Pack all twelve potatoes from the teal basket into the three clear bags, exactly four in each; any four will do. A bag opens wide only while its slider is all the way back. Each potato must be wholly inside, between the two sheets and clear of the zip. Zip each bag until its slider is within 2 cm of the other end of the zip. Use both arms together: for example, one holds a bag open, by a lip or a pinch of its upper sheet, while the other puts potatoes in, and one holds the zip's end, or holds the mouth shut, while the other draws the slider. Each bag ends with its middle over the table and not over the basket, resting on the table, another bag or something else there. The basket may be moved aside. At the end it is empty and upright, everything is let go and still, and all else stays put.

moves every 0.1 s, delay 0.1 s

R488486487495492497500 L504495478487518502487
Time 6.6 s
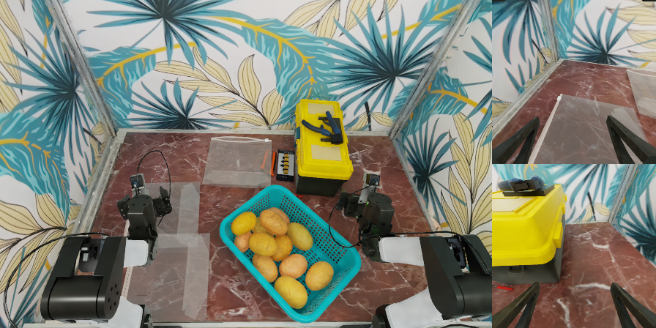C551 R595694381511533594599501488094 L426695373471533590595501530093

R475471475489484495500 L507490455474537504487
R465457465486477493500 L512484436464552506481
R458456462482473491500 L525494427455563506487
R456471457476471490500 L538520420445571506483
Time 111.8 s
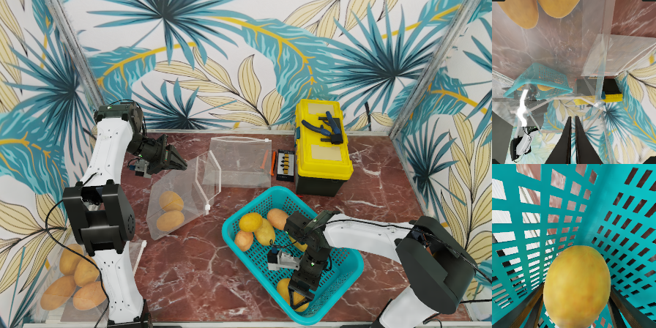C551 R539712304471583453540555573077 L461664377570571508497492600004

R497504500499501499469 L503489492
R498503500500501499479 L502492493498499498497
R498503500500500499479 L502496495497499498497
R498503500500500499479 L501500497497499499497
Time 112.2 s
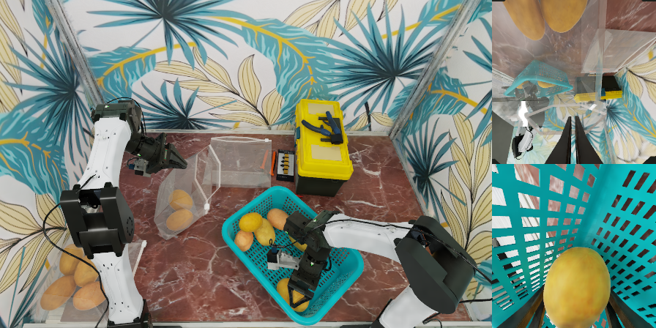C551 R538712304470583453541556572068 L462661375571570509497491599004

R501490504 L500502499
R503476509
R505462513
R508452515
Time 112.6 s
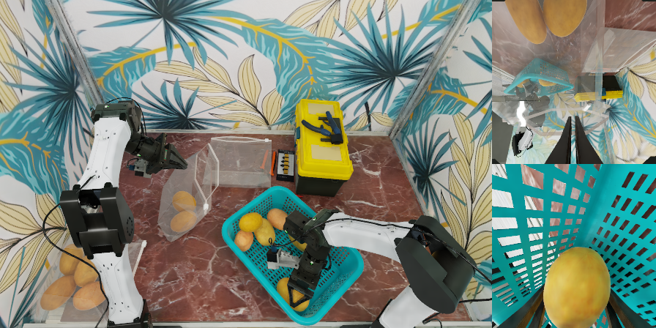C551 R538710305471583452542556572068 L462661375571569508496492600004

R509460510
R513458506
R515458504
R514455506
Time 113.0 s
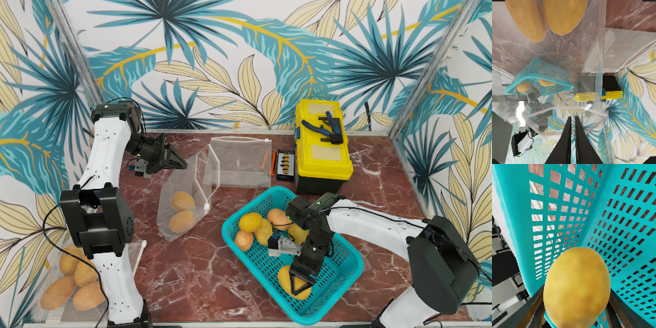C551 R539700309471583452542556571068 L462661375571569508496492600004

R512464505
R512468501
R512471499
R511471501
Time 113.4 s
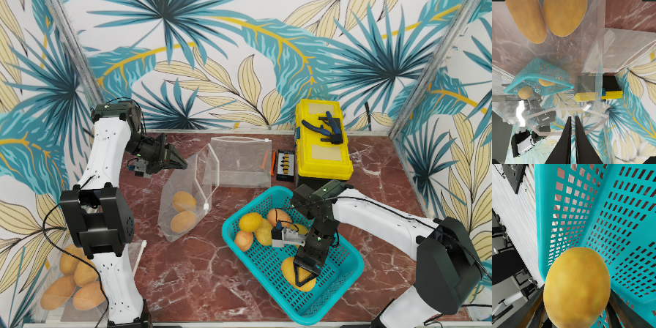C551 R540693312471583452542556571068 L462661375571569508496492600004

R510472503
R510475502
R509477500
R509478500
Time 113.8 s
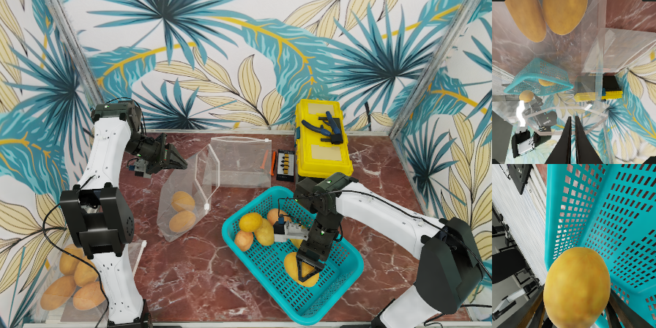C551 R541688313471583452542556571068 L462661375571569508496492600004

R508478500
R508478501
R508481500
R508485499
